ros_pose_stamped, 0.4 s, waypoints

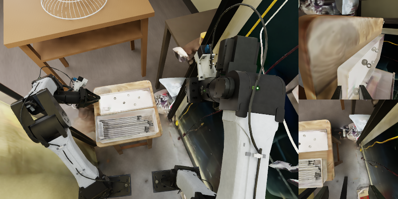R 273 -189 307, 49 2 -87, 2 -100 -1, 50. L 391 192 27, 12 -84 -53, 9 -52 85, 23. Camera 62 -5 732, 40 -8 -91, -9 -99 4
right_pose: {position: {x: 0.2725, y: -0.1889, z: 0.3074}, orientation: {x: -0.968, y: -0.008, z: -0.252, w: 0.008}}
right_gripper: {position: 0.0499}
left_pose: {position: {x: 0.3906, y: 0.1921, z: 0.0271}, orientation: {x: 0.871, y: 0.070, z: 0.031, w: 0.485}}
left_gripper: {position: 0.0230}

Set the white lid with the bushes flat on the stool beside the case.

right_pose: {position: {x: 0.2725, y: -0.1889, z: 0.3074}, orientation: {x: -0.968, y: -0.009, z: -0.252, w: 0.009}}
right_gripper: {position: 0.0495}
left_pose: {position: {x: 0.3845, y: 0.1930, z: 0.0647}, orientation: {x: 0.906, y: 0.048, z: 0.028, w: 0.420}}
left_gripper: {position: 0.0504}
